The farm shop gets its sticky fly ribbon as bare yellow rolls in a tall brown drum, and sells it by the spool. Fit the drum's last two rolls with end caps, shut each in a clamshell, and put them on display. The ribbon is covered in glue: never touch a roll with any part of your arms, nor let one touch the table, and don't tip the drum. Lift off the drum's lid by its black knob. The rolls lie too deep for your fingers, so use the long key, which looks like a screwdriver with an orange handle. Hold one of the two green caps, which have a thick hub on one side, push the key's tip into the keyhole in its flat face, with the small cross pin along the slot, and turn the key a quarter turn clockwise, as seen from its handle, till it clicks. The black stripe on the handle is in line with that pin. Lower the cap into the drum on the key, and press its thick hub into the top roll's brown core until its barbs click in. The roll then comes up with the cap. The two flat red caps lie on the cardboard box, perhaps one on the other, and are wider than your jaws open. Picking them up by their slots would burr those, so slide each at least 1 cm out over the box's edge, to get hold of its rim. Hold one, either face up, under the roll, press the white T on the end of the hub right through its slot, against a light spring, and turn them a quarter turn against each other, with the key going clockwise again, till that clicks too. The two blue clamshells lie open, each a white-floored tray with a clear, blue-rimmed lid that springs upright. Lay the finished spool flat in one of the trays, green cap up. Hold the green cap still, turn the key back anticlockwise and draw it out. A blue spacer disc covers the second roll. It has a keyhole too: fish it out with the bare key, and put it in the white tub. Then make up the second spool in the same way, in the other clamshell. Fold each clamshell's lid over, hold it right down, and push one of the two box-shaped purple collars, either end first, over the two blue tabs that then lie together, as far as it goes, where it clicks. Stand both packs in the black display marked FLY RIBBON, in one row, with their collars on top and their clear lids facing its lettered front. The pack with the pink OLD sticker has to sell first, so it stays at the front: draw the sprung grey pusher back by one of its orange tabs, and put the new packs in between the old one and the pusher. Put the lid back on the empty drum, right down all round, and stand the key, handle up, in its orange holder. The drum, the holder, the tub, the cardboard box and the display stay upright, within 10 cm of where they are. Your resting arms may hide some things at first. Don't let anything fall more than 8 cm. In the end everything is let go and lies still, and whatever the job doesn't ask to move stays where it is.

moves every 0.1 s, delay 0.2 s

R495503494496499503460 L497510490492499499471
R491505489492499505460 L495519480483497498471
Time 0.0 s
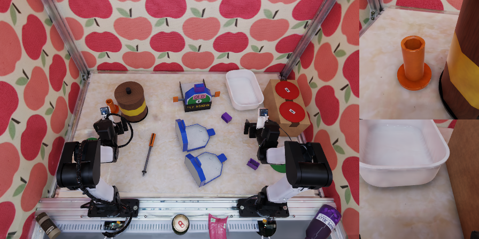C559 R594720383510542590599487495094 L420719385480539590598499522095

R480496480489498510460 L489515465474495496485
R470485474488496513476 L483506455470493495500
R461471469487495516485 L475496444464490492500
R457466466485495518500 L474498433457488488500
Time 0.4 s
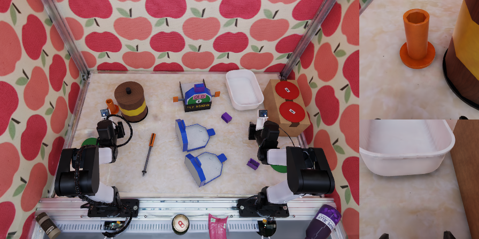C559 R591721380507548587600491497041 L419722379479552583597501524066

R455461465484496518500 L475503423451488483500
R455461463483497517500 L478506415449488479500
R456463461481497516500 L482506422455489478500
R459464460480498514500 L487503432462490479500
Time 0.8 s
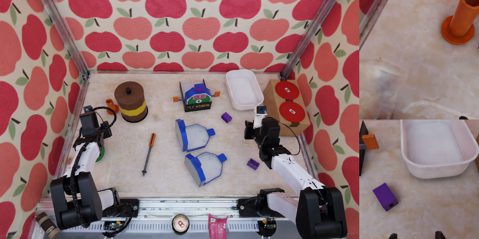C559 R577705372493553584600506504033 L407714366474576560593503538066

R461462461480500513500 L494504450472494482500
R463460461481501511500 L497502464481496486500
R463458462482502510500 L502501479489499492500
R464458463482502509500 L503499489494500495500
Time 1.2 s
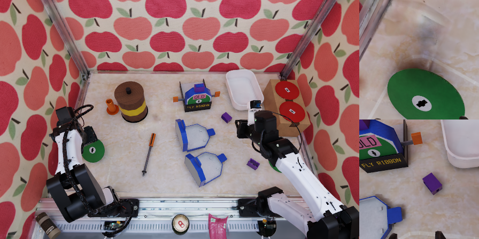C559 R561689363479562575597521510033 L398712351482594530587501550066

R460466467482503508500 L504499494496501497500
R457472470482503508500 L503498496497501498500
R450482474482503507500 L502498497498501498500
R446488477482503507500 L502498497
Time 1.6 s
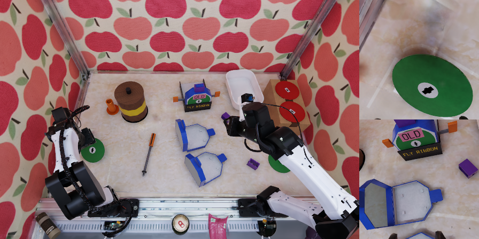C559 R544674353468569565594533511033 L398713348485596524586501551066

R442494479482503506500 L502498497
R440496480482503506500 L502498497
R439496481483503505500 L502499497
R438496481483503504500 L501500498
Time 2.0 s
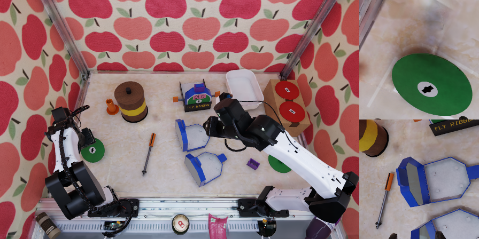C559 R523671347462578550591540508033 L398712348485596524586500551066

R439500482483502503500 L501500498
R441504484484502502500
R447516489484501501500
R452525494485500501500
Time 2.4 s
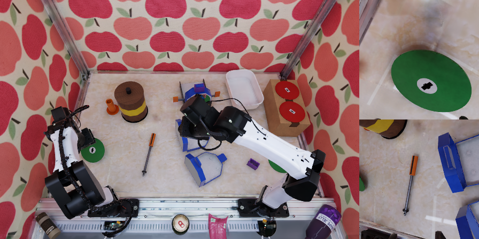C559 R500671343459583537590544502033 L399712347487597523586500550066

R461540500485500500500
R466549503485500499500
R468555507485500500500
R469557510485500500500
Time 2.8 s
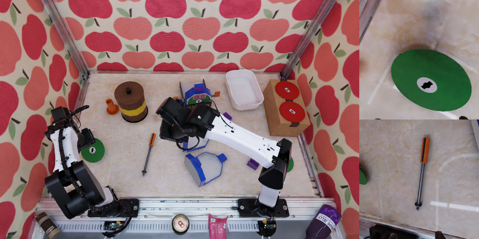C559 R486682342461589524591541495033 L399712347487597522586500550066

R473553512487501500500
R477548513488501500500
R482530510492501501500
R486516509495501502500
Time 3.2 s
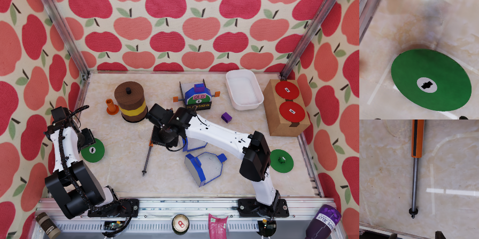C559 R478704344466594510593535489033 L399712347487597522586500550066

R492502506498501503500
R494496504499501503500
R497495504
R498495503
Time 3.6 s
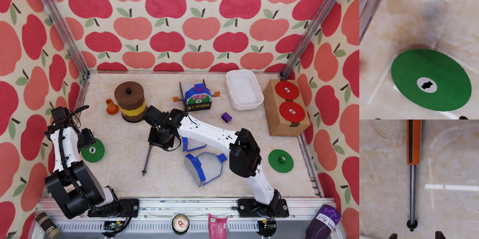C559 R475711346467594506593533487033 L399712347487597522586500550066

R498495503
R498495503
R499497503
hold
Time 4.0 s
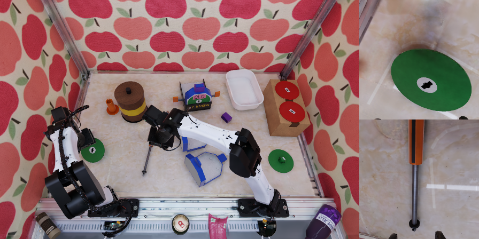C559 R474711346466594506593535487033 L399712347487597522586500550066

R501502500
R501502499
R501502498
R502501498
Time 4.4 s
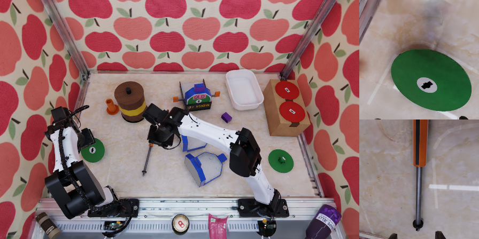C559 R474710347465593506592536486033 L399712347487597522586500550066

R502501498
R502501499
R502501499
R501500499
hold
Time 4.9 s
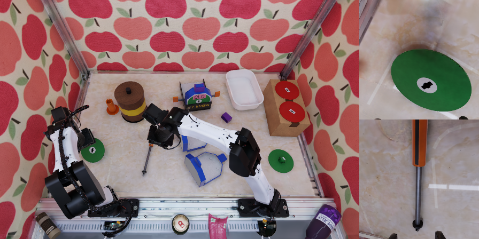C559 R474710347465594505592535486033 L399712347487597522586500550066

hold
hold
hold
R497503499 L500501499498495499481
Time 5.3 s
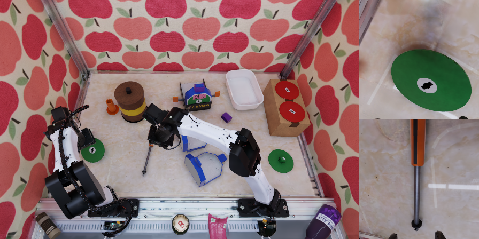C559 R474710347465594505593535486033 L399712347487597523586500550066

R495507499501501499500 L501502498496490497481
R490516495501502498500 L504504501491482495489
R486525493500502496500 L508508502486477492500
R480535487500501495500 L511511505481471492500
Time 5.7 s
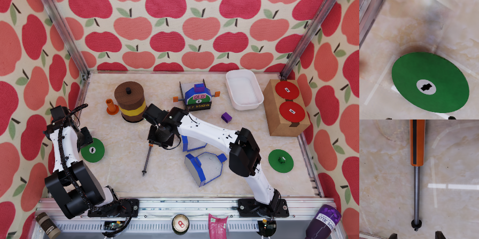C559 R474711347466594505593534485033 L398711348486596523584499555048

R475539483501501494500 L512511504478466493500
R476539484501500494500 L512510503477463497500
R477535487502500495500 L512509501475461500500
R483528494502501496500 L512509499474461504500
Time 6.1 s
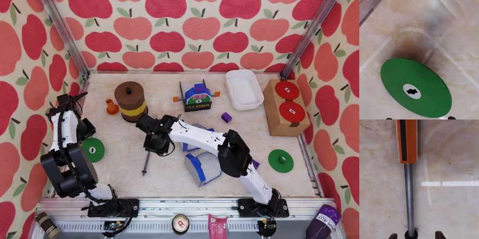C559 R470723342473596502595527484033 L400712355490599508568501573048

R488523499502501497500 L511508498473462507500
R491518502502501497500 L510510497474467509500
R492516502502500498500 L508510496475471511500
R494512500502500498500 L504515487477481510500
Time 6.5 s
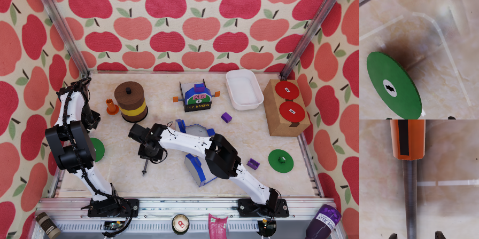C559 R465733339478598501596522484033 L402713364488599488539516591048

R496509498502500498500 L501520479479490507500
R496505498 L499523470479496505500
R497502498 L498524469479498504500
R498502498 L499525468478499504500
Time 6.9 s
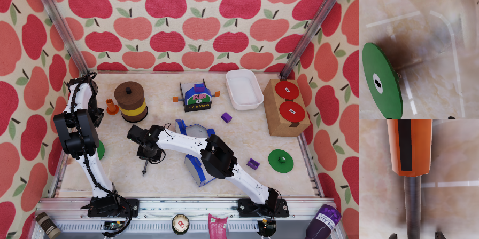C559 R464737340479598501596521483033 L403717367485596474521528594048

R498502499 L499525468478500503500
R498502498 L501520470481501502500
R498502498 L502515472483501501500
R500502498 L503510475485501501500
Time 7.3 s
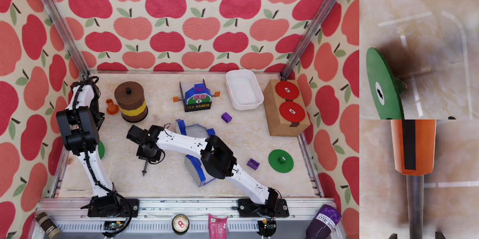C559 R463737340479598502596521483033 L402723365483592466519537591048

R500502499 L502508478486501501500
L503508478486501501500
L503507478487501501500
L503506478487500500500
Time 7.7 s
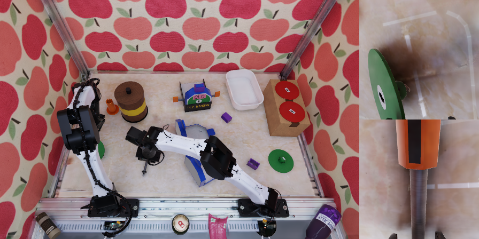C559 R463737339480598503597520484033 L402725363483591463519540590048

L503506478487501500500
L503505480488501500500
L503502484491501500500
L502499490495500500500
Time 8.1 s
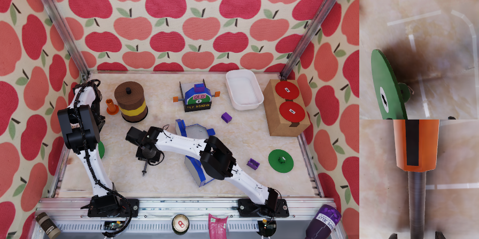C559 R463737339480598503597520484033 L402726361482589459519544588048

L501497495
L501498498
hold
hold
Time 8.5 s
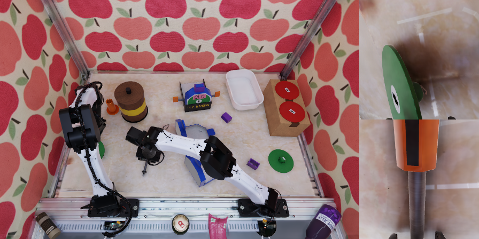C559 R463737339480598503597520484033 L402727358482586453519550585048

hold
hold
R500499500500500500467 L500500501501500500460
R500500500500499500467 L501500501501500500460
R500499500500499500486 L501500501501500500472
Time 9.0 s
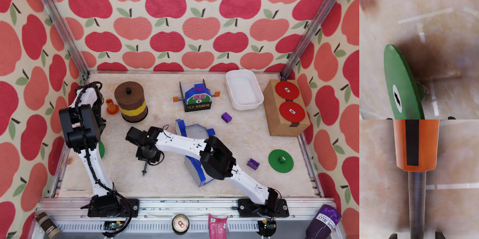C559 R463737339480598503597520484023 L402726358482586453519550584038

R500500500500499500492 L501503506503500500489
R500500500500500500492 L501504508505499499491
R500500500500500500492 L501506511506498498492
L501508513508497498492
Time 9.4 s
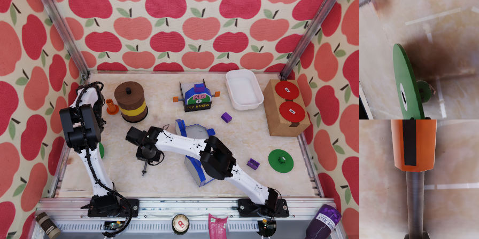C559 R463737339480598503597520484009 L402724355479583448520555581009

L501509514508497498493
L501510515509497498493
L501511515509497498493
L501511516510497498494
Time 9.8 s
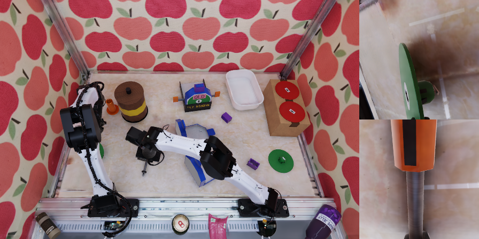C559 R463737339480598503597520484009 L402723354478582447521557579007

L501511517510497498494
L501512517510497498494
L501512517510497498494
L501512517510497498494
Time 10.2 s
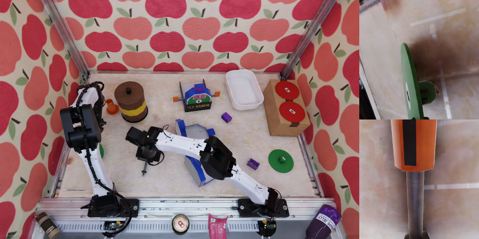C559 R463737339480598503597520484009 L402723354478581446521558579007

L501513518511497498494
L501513518511497498494
R499495500500500502492 L501511518513497497494
R497490500500499504492 L502509519514497496495
R498478499501499507492 L501502517518498495495
R498465499501499510492 L501495517522498494495
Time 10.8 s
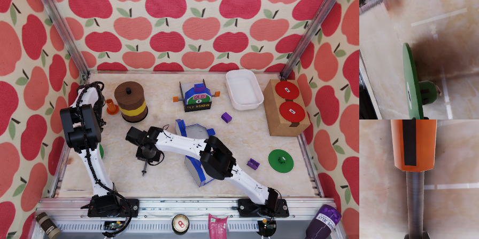C559 R463737339480598503597520484009 L402723353478581445521559578006

R500448499503497514492 L502487516526498492495
R498432500504495518492 L503481520530498491500
R504420508508490521492 L508478519530501489500
R511417516512486523492 L511475512527504487500
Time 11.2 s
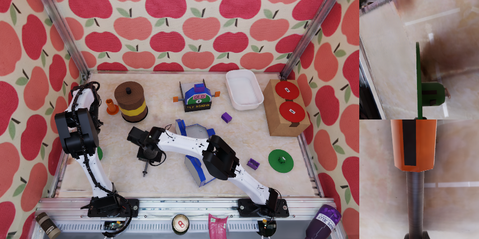C559 R464734338477597502596523485009 L402718351481586453521550584003

R524422524516481521492 L524476502523511482500
R532427528520477519492 L536478499521516477498
R535429529523475518492 L551483497520523472498
R535430528526474517492 L560486498521528468498
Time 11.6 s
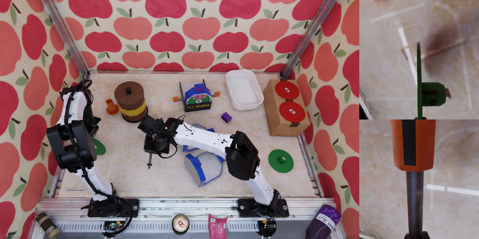C559 R471714342462592507592538498009 L406711352492596475528526592003

R535429527529474516492 L566488497522531467498
R534429526532474515492 L569487498524532467498
R536432527534474513492 L569485500526532467498
R538436528537474512492 L569484500528532467498
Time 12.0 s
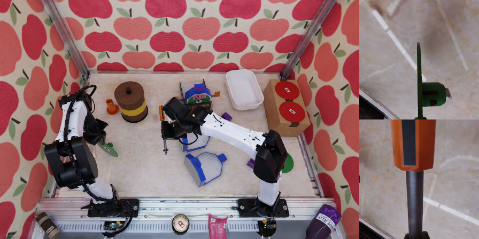C559 R485697352450585516585546525009 L422708346515598487552503585003

R542444531539474510492 L568483501530531467498
R545449532540475509492 L568482502532531467498
R547454534543476506492 L566486505535530467498
R548456534545477504492 L564490507537530467498
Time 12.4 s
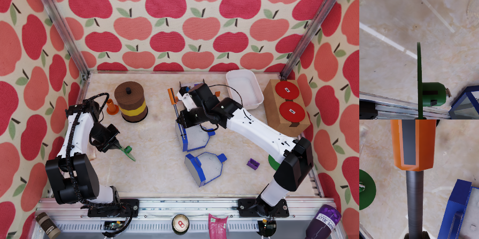C559 R501683362440575528575540554009 L441706341541591496570471565003

R543460530543480502492 L559501508538528467498
R538461527540483501492 L556507510539527467498
R525466518532486501492 L548512510536523469498
R516470511525489502492 L542511511534521471498
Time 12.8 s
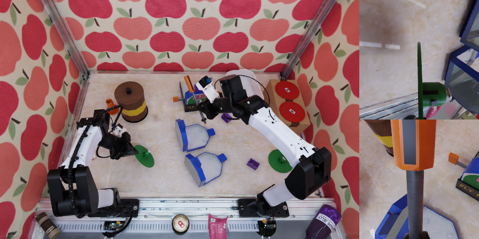C559 R520677374436565541566518573009 L459709336565576499571440536003

R505475503517492503492 L531506512527515477498
R500478499512494505492 L523502510520510482498
R497479497510496505492 L515494512517506486498
R497479497509497506492 L511489513515504488498
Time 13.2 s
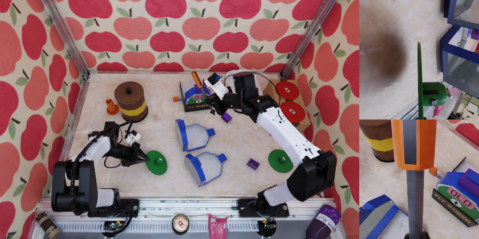C559 R527675379435560547561504579009 L469718332578562498562423514003

R497479497509497505492 L509487513512503490498
R497478497509497505492 L508487511511503491498
R497478497508497505492 L508488509509502491498
R498480498508498505492 L508488509509502491498
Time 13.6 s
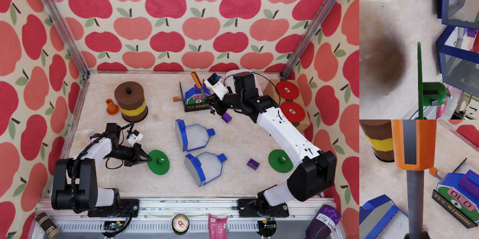C559 R527675379434559547560503580009 L470719333581559499559420508003

R498486500506498504492 L507489507507502492498
R499494502503499502492 L505492505505502494498
R499500502 L503494503503501496498
R500503502 L502496502
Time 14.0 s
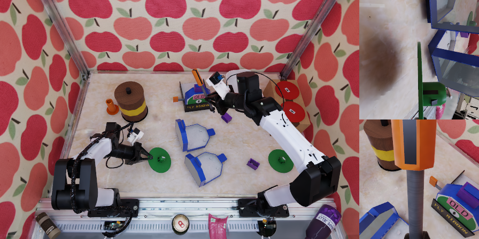C559 R526669378431553549558500581009 L471717335583555501555417502003

R500504501 L500498501
R500504501
R500504501
R500504501
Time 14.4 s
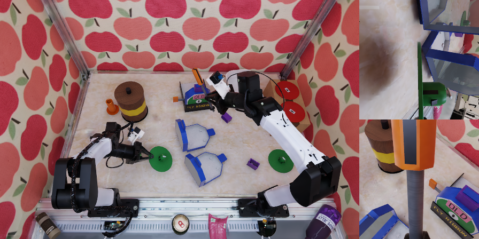C559 R526668378430552550558500582009 L472716335585552502552415500003

R500504501
R500504501
R500504501
R500503501
R500503501
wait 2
